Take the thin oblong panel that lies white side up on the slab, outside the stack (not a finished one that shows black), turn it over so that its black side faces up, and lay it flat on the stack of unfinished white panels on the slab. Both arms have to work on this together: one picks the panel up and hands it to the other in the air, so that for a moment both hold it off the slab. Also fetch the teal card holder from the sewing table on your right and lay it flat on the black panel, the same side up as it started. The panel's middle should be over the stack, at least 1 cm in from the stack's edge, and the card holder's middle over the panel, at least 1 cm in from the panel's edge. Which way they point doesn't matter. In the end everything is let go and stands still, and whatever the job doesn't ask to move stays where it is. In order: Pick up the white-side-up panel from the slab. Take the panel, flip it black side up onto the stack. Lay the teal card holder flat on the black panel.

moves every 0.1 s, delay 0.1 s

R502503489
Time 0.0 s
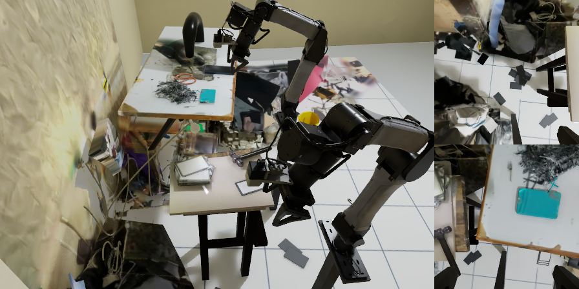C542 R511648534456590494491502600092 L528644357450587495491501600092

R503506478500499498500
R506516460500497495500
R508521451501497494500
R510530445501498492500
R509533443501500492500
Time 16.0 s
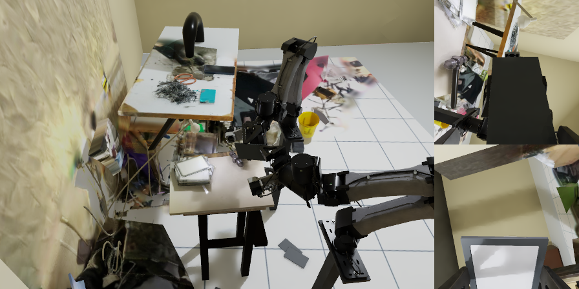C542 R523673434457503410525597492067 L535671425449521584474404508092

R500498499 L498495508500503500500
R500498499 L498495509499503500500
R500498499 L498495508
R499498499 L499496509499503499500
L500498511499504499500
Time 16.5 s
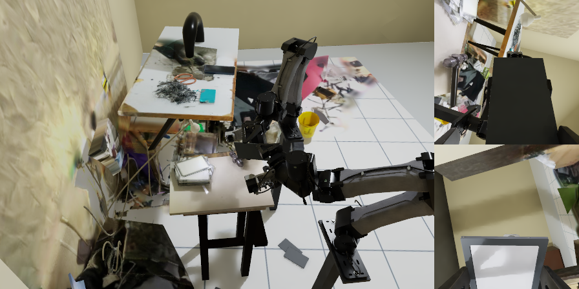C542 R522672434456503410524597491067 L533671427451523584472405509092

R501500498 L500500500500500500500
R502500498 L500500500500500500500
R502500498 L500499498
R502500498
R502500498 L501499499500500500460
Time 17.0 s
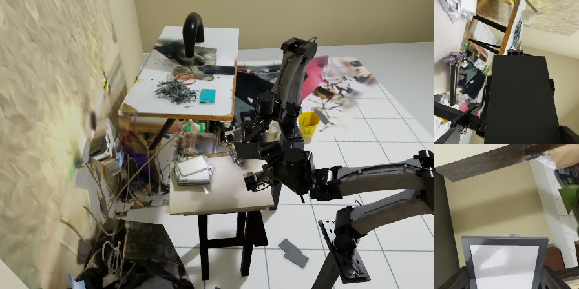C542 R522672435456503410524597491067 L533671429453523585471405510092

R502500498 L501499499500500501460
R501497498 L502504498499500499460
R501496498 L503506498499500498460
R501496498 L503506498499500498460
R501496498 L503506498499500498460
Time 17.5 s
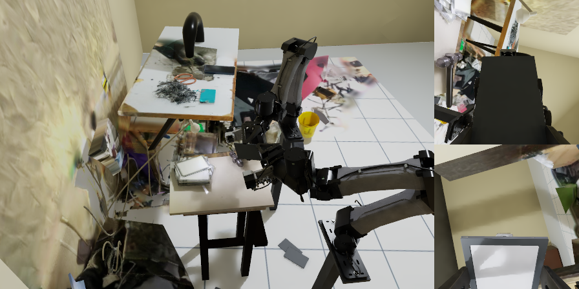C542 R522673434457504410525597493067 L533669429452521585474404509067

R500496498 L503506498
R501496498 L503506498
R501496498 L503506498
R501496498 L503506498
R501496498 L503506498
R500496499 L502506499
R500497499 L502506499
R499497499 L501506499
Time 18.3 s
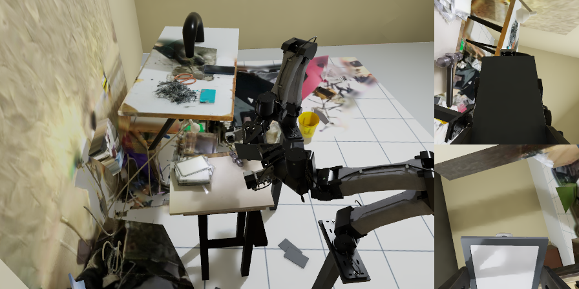C542 R523673434457504410525597493067 L533669429452521585474404509067

R499497500 L501506499
R499497500 L501506500
R499497500 L501506499
R499497500 L501506499
R499497500 L501506500
R499497500 L501506500
R499497500 L501506499
R499497500 L501506499
R499497500 L501506500
R499497500 L501506500
R499497500 L501506500
R499497499 L501506499
R499497499 L501506499
R499497499 L501506500
R499497499 L501506500
R500497499 L500506500
R500497499 L500507500
R499497499499500500526 L501506500
R499497500499501500526 L501506500
R499499500500500500519 L500506500
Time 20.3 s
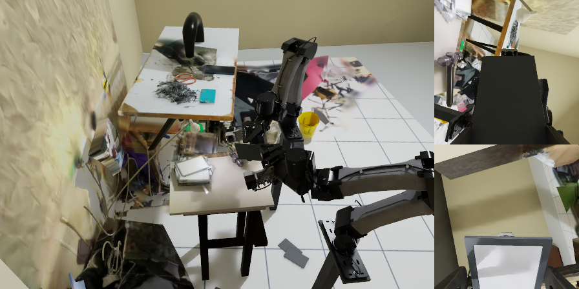C542 R523671434458502409524597491091 L533670429453522585473404509067

R500505501 L500503500
R500506501 L500503500
R501506500 L500503500
R506505511 L500503500
R511505523 L500503500
R511506541505504496500 L500503500
R508509557508509492500 L498505499
R496516560516516487500 L496505498498497499490
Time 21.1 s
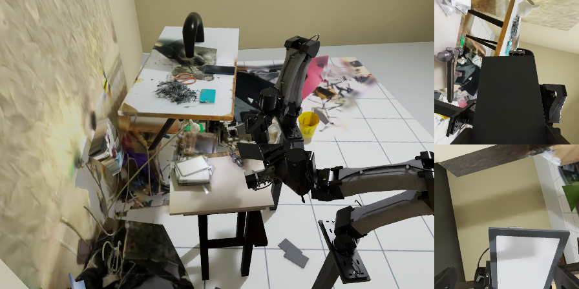C542 R525662443455495411520597485092 L535671429456523587471405510067

R489541556526520479500 L495499499499497501490
R481563552535524472500 L490499498497498505490
R475571552539527469500 L485500498494500509490
R474566555539528470500 L479503500488501514490
R476564560539529471500 L474503503484503519490
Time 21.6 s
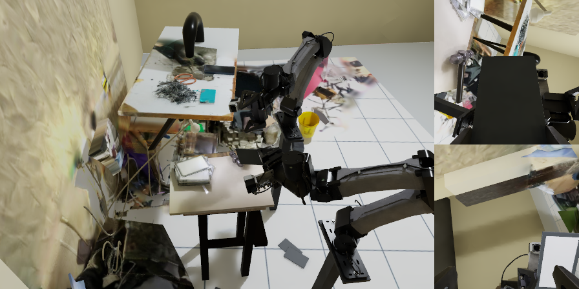C542 R517659460434516426530595494092 L533677428455529584469406516067

R478562566540528471500 L470499508480505525490
R481559569540528472500 L466498510478506529490
R483558571540527472500 L464502512476506530490
R486559571541526471500 L464505514475507530490
R490559573541526471500 L462506515474508530490
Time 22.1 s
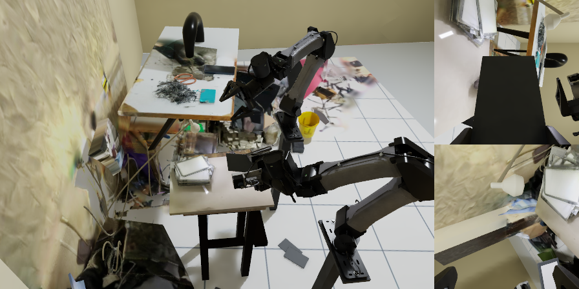C542 R504662479421547461549587507092 L524684431455542579491410543067

R493553574541525471500 L460506514474508530490
R496550575541524471500 L458506514474508531490
R499546576540524470500 L458507514474508530490
R503544575541523469500 L458507514474508530490
R506541574541522468500 L457505514474508530490
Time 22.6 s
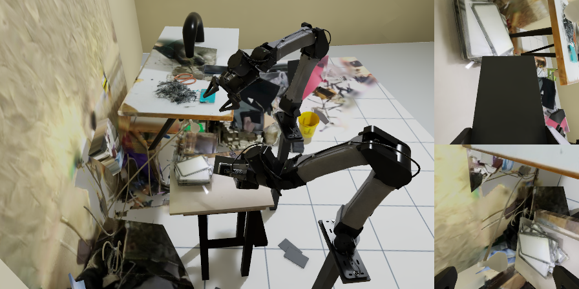C542 R492667499427568504568572513092 L513693435452554569519430569067

R510539572541521467500 L458504514474508531490
R513537572540520466500 L458503514474508531490
R517534570540520465500 L458502514475508531490
R520532568540519464500 L457499514475509531490
R523529563539517463500 L458496514477508530490
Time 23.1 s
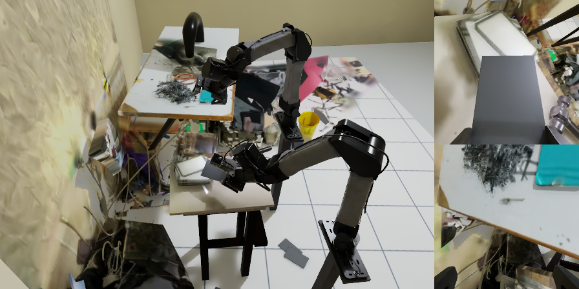C542 R482674517448574543585551513092 L503703437446563556542463583067

R526527561538515463500 L459494515479508529490
R528524557534512464500 L461495516482507527490
R530521554531510466500 L462495516485506524490
R531519546525507470500 L466494516491504520490
R532517539521504473500 L469491517495502517490
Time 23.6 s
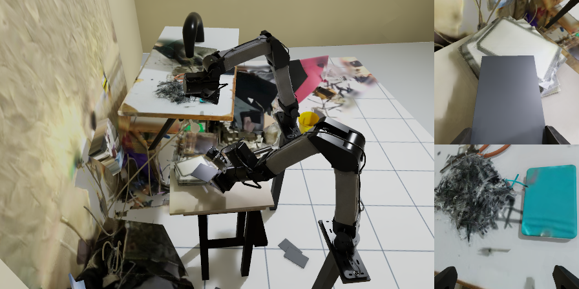C542 R479682531472569567595530508092 L495709440439565546556493583067

R532512529517502476500 L474486515499501514490
R531510523515500477500 L479483514501501512490
R532511519514500477500 L482481513502500511490
R532511518514500477500 L483482512503500510490
R532511518514500477500 L484482512503500510490
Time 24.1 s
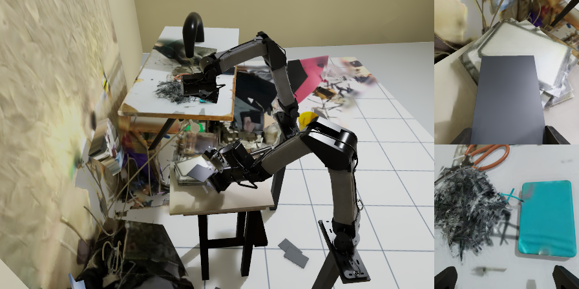C542 R479682534474567570595529507092 L492710440437564545557499582067

R532512518513499477500 L484483513503500509490
R532512517513499477500 L485483512503500509490
R532512517513500477500 L485484512503500509490
R532512517513500477500 L485484512503500509490
R532512517513500477500 L485484512503500509490
R532512517513499477500 L485484512503500508490
R532512517513499477500 L485485512503500508490
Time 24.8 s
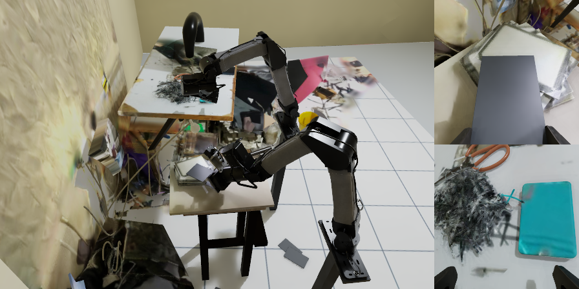C542 R479681534475566571595529507092 L491710441436562545558499582067

R531512516512499477500 L487486511503500507490
R530510515511500478500 L489488509502500507490
R530510515511500478500 L490489508502500506490
R530510514510500478500 L490489509502500506490
R529508514510499479500 L491489508502499506490
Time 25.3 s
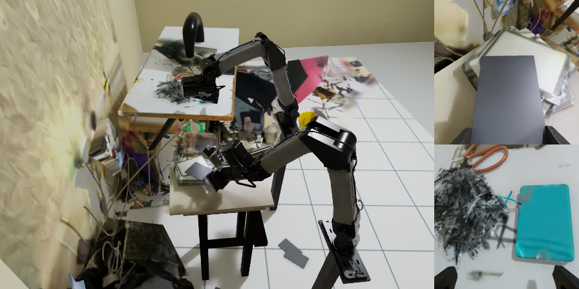C542 R480683535476565572596527508092 L490709441436561546558500582067

R529507514510499480500 L490489509502499506490
R529507514510500480500 L490489508502500506490
R529507514510500480500 L490489508503500506490
R529507514510500480500 L490489508503500506490
R529507514510499480500 L490489508503500506490
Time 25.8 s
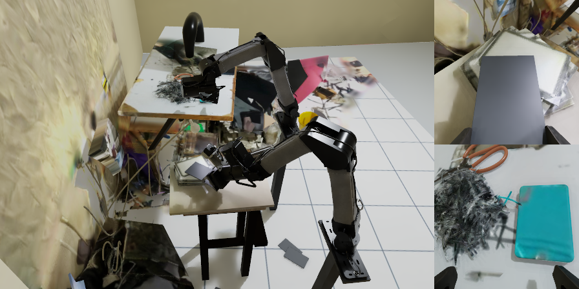C542 R480683535476565572596527508092 L490709442435561545558500582067

R529507514510499480500 L491490508503500505490
R528507513509500481500 L491490507502500505490
R527506512508500481500 L492491507502500504490
R526506511508500481500 L493490506502500504490
R526506511507500482500 L493491506502500504490
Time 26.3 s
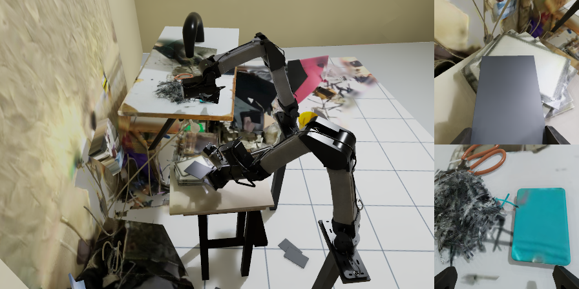C542 R481683536478564574597524508092 L490708442434560546558500582067

R525504510507499483500 L494492506502500504490
R525503510507499484500 L494492506502500504490
R525503510507500484500 L494492506502500504490
R525503510507500484500 L494493505502500504490
R525503510507500484500 L494493505501500503490
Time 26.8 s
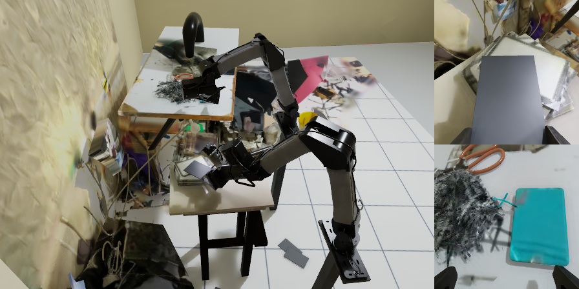C542 R481684536478564574597523508092 L489708442434559546558501582067

R525503510507499484500 L494493505501500503490
R525503510507499484500 L495494505501500503490
R524503510506499484500 L495494505501500503490
R522502509506500485500 L495494505501500503490
R522502509506500485500 L495495505501500503490
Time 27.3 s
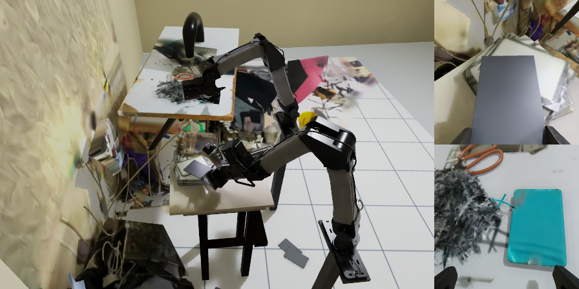C542 R481684536479563575597522508092 L489707442434559546558501582067

R522502508505499485500 L495494505501500503490
R521502508505499486500 L495495504501500503490
R521502508505500486500 L495494504501499503490
R521502508505500486500 L495494504501499503490
R522502509506499485500 L494495505
R523502511506499484500 L492496507502499502490
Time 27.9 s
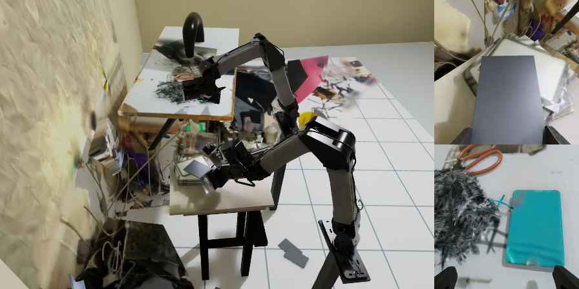C542 R482684536480563575597521509092 L489708443434559546557501582067

R525502512507499483500 L490496508503499502490
R527503514507498482500 L489497509503499501490
R527503513507498481500 L491496508503499501490
R527502513507498481500 L491496508503499501490
R525499513507498482500 L492498508503499500490
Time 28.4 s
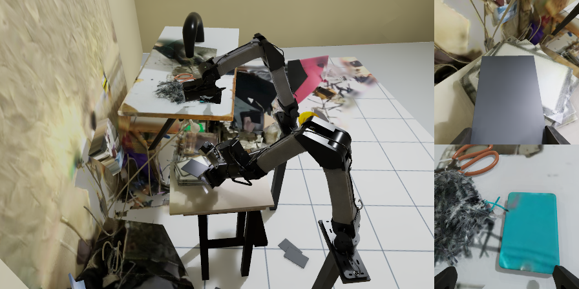C542 R483685538482563576598517509092 L486708444433558546558501582067

R526499512507498483500 L493499507503499500490
R527500513507498482500 L493500508504499499490
R527500513507498481500 L493500508504498499490
R525498513507498482500 L493499508504498499490
R526498513507499482500 L493499508504499499490
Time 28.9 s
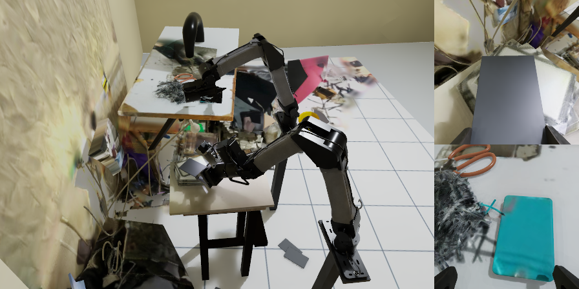C542 R484686540484562577599513510092 L484709446433558546557500582067

R526500514507499482500 L493499509504499499490
R526500513507499482500 L494500508504499499490
R526502513506499482500 L493501508503499499490
R526502513506500483500 L493501508503499499490
R526502513505500483500 L493499508503499500490
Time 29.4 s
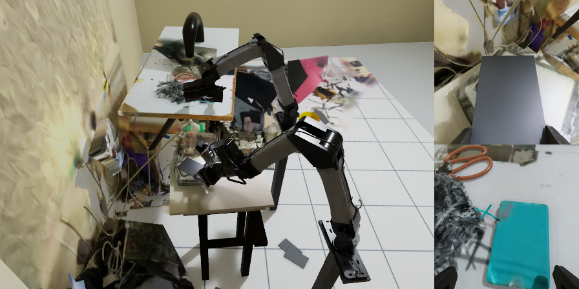C542 R486686542487561578599510510092 L482709448433558546557500582067

R525502513505500483500 L494500508503499499490
R525502513505500483500 L494501508
R524502512505500483500 L494501508
R524503512505500483500 L494502508
R523504512505501483500 L494503508
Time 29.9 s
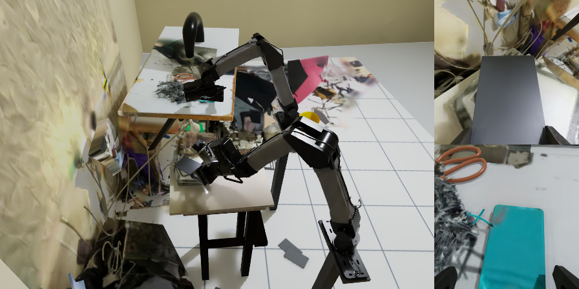C542 R487687544489561579599508508092 L479710449433557547557499582067

R523504511505500483500 L495503508
R523506510505500482500 L495504507502499499490
R523506509505500482500 L495505507
R523507509505500482500 L495504507
R523508508505499482500 L496505506
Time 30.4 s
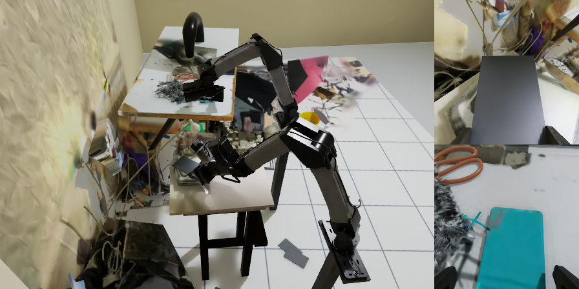C542 R487689546492560579600506506092 L477711451433557547557499582067

R523508508505499482500 L498506505
R522506507505499482500 L498505504
R521507506505499482500 L498506505502500498490
R521508506505499482500 L498505505
R521506506505499483500 L498505505
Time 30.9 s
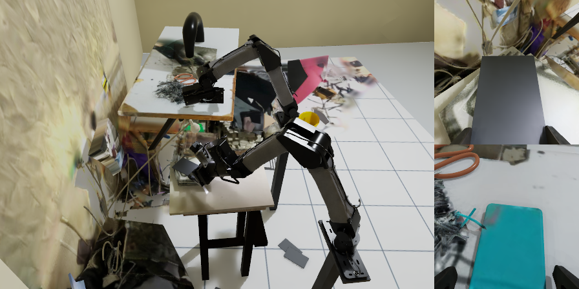C542 R488692546494560580600502506092 L477713452433558547557499582067

R522506506504499483500 L499505503
R523506505503499483500 L499504503
R523507505503499482500 L500505503
R523510504502499482500 L500505503
R524511503501500482500 L500505503
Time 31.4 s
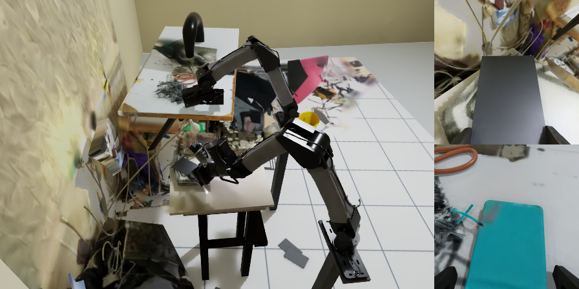C542 R488693546495559580600500506092 L477713452433557547557499582067

R524512503501500482500 L500504502
R525515502500500481500 L500504502
R526518502499500480500 L501505502
R526520501499500480500 L501504502
R500500500500500500500 L500500500500500500490
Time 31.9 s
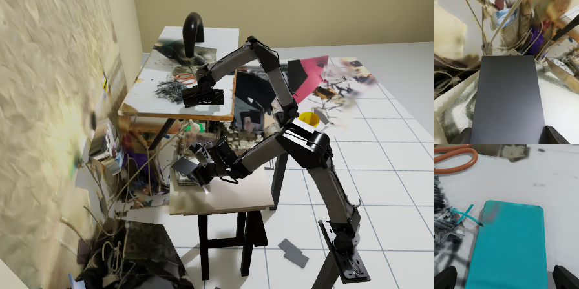C542 R488693546495559580600500506092 L476713452433557547557499582067

hold
hold
R505501500500500497500
R506501500499500496500
R507502500499500496500
